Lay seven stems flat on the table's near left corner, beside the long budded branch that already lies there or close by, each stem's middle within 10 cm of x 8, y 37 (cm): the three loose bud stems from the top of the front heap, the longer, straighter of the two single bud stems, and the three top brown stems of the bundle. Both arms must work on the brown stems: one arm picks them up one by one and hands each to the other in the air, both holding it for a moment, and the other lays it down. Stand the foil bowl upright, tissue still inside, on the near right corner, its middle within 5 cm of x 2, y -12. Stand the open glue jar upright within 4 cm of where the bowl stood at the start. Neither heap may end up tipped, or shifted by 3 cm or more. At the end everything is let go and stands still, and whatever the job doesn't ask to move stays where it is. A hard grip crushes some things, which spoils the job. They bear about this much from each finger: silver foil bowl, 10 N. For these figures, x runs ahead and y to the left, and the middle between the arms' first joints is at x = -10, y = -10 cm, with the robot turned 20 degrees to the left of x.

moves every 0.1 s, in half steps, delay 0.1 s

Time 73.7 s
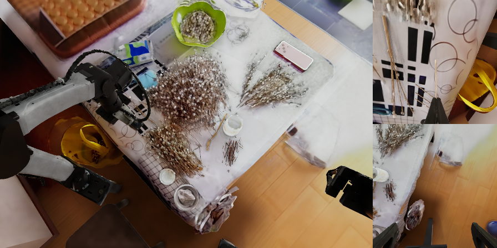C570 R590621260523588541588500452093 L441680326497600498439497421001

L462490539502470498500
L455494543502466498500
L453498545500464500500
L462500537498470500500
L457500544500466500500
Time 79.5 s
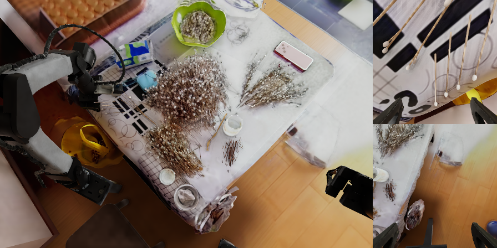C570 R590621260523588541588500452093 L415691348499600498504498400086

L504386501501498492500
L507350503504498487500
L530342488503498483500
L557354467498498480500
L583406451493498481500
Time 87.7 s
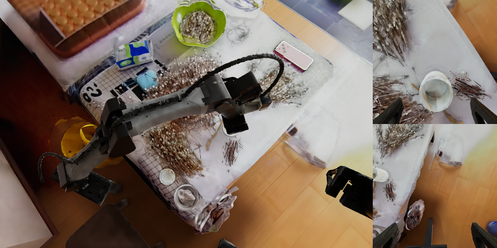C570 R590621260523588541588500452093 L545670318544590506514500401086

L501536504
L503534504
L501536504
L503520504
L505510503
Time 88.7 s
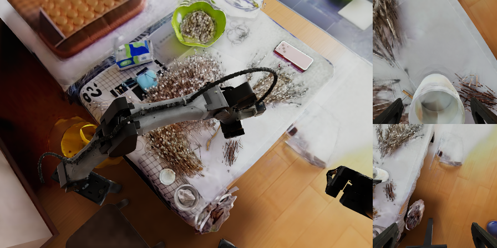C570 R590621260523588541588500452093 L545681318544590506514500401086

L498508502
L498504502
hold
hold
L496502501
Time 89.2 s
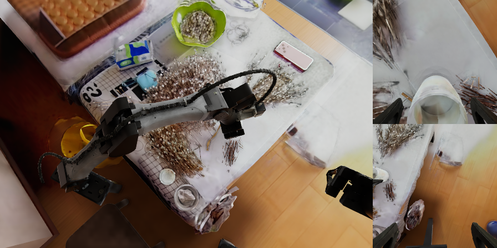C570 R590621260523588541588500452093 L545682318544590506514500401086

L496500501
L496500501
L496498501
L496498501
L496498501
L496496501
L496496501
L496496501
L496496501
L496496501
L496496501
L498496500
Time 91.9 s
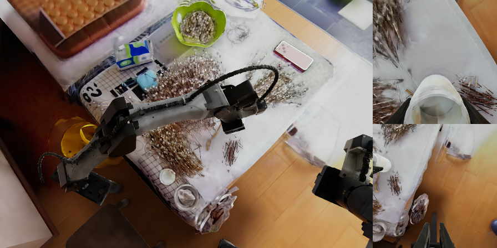C570 R580631265516592536590502456014 L545676319545589508516501401062

R470538524496506501500 L443418500498478502500
R470540526496506501500 L427430503500478500500
R472540525494506501500 L416450505500480498500
R470544528494506501500 L406472507500482498500
R482534522494506501500 L440478517503486495500
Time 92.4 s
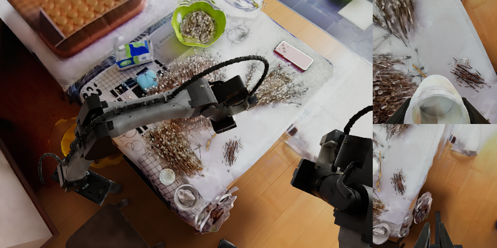C570 R572639270513594532590502457014 L530668315539591510526499403062

R484538521494506501500 L450474525504484491500
R480540522494506501500 L447474524506482489500
R470548526492504501500 L426478517504482491500
R477540520494504501500 L446472518504486491500
R480540522494506501500 L451468523506484489500
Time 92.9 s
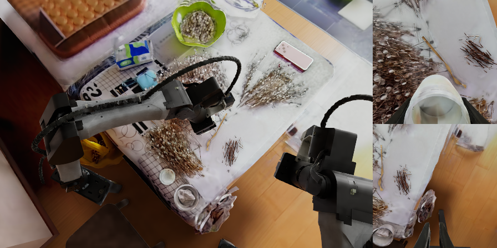C570 R567645273511595528590502457014 L516668317537592513534500406062

R478540522494506501500 L447474522506484489500
R470548526492504501500 L424484518503482493500
R477540520492504501500 L442480518503486493500
R479540518492504501500 L447476520505484493500
R475540521492504501500 L440480519505484493500
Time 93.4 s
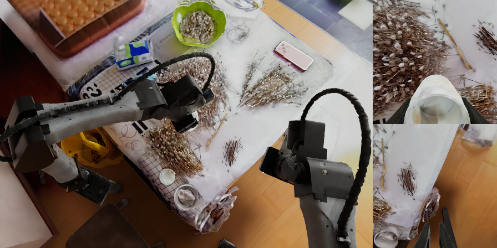C570 R561653278508597524590503457014 L502666318538591518543500410062

R467550522490502502500 L421488514503482495500
R477542516492504501500 L440486517503486495500
R477542516492504501500 L442484517505486495500
R475542519494504501500 L438486515505486495500
R465550522490502502500 L417492513504484497500
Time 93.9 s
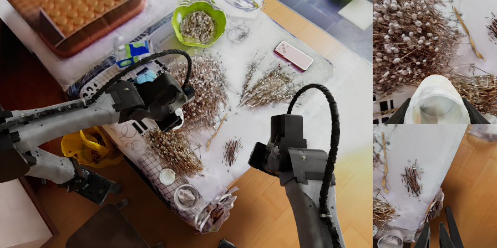C570 R555659282506598521590504457014 L488666319537590522551500414062

R475544517492502501500 L440488515504486497500
R475544517492502501500 L440488515504486497500
R471542517492502503500 L433494512502486498500
R461550521491502504500 L412500510500484500500
R470544516491502504500 L434494508500488500500
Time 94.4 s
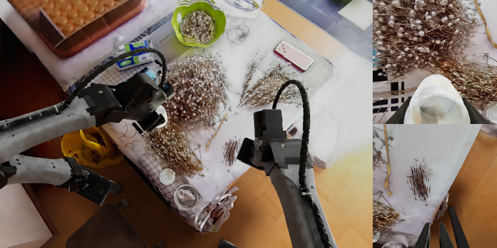C570 R549666285504598517591503458014 L475665321536589527560500420062

R471542517492502503500 L438494505500490500500
R469540520494502503500 L429502503500490502500
R461546523492502503500 L411508502498488502500
R469538520494502503500 L433504500498492502500
R472536523495502505500 L449524499498492502500
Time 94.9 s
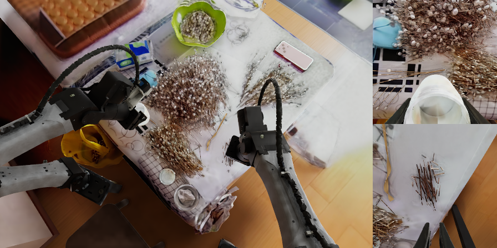C570 R543676289503599510591502458014 L458664323533588533570501429062

R476532525497502505500 L459544497496492503500
R474536527495500505500 L457556498496490501500
R475536521495500505500 L467540506500488498500
R481530518495500505500 L488524510505494495500
R486522515 L504518513507496493500
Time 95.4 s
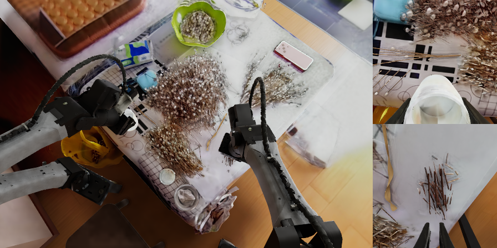C570 R539682292501600508591503458014 L449674321527591532575501433062

R490518514 L506518513505498495500
R492516510 L506516513505496495500
R492516510 L506514513503496495500
R493516507 L506514511
R493516507 L506516509
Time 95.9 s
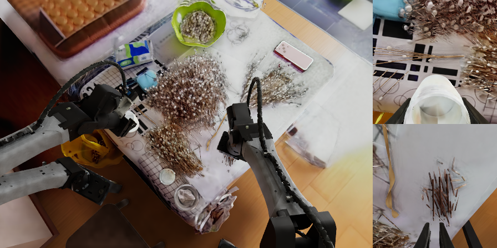C570 R539685294499600508591504458014 L449678321529590534576501434062

R493516505 L504518509
R492514503 L503516508
R492512503 L503510508
R494510501 L504504509
R494508499 L503502508
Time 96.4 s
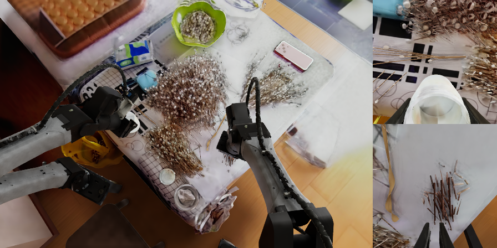C570 R538686295499600508591504458014 L450680322529589534576501435062

R494508499 L503504506
R494508499 L501504506
R494506499 L501504506
R494506499 L501504506
R494508499 L501504506
R494508499 L501504506
R494506499 L501502506
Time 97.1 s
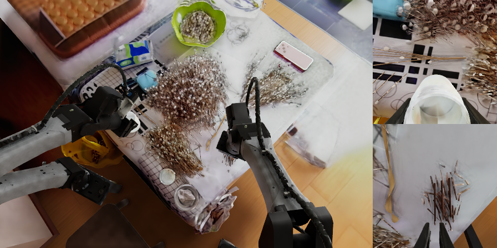C570 R538687295499600508591504458014 L450681322529589534576500435062

R494506499 L501500504
R494506499 L503498504
R494508499 L502498502
R494506499
R496506499
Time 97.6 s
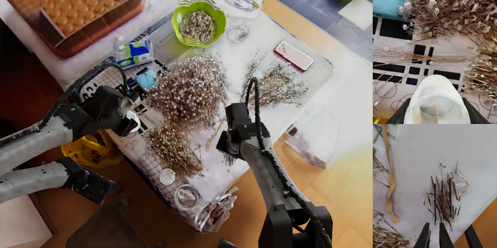C570 R538687295499600508591504458014 L450681323529589535576500435062

R498504498
R498504500
R498504500
R498504498
R498504498
R498504498
R498504498
R498504498
R498504498
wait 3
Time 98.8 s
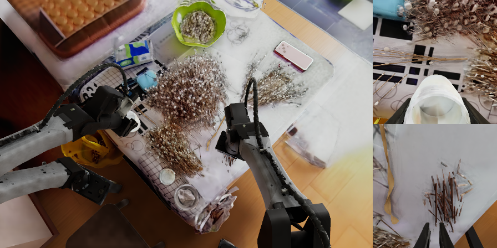C570 R538688295499600507591504458014 L450681323529589535576500435062

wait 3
R498504498496500501500
R494510501494498499500
R496514499494498499500
R497516492492500499500
R500510490494500499500
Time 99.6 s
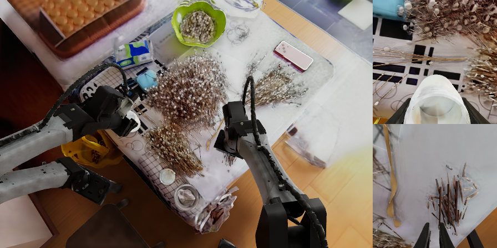C570 R537689296499600506591503458014 L450681323529589535576500435062

R501504492
R501500494
R501500494
R501500494
R501500494
R501500494
R501500494
R501500494
R501500494
R501500494
R501500496
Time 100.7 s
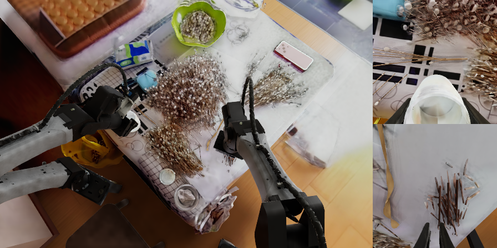C570 R537690296499600504591503458014 L450681323529589535576500435062

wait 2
R502506498
R501510496496500501500
R501516494
R503520493494500499500
R503520493494500499500
R503520493494500499500
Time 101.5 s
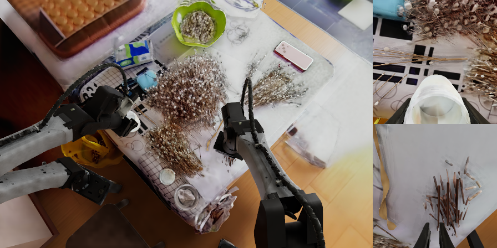C570 R537692295499600502591501458014 L450681323529589535576500435062

R503520493494500499500
R503520493
R503520493494500499500
R503520493
R503520491494500499500
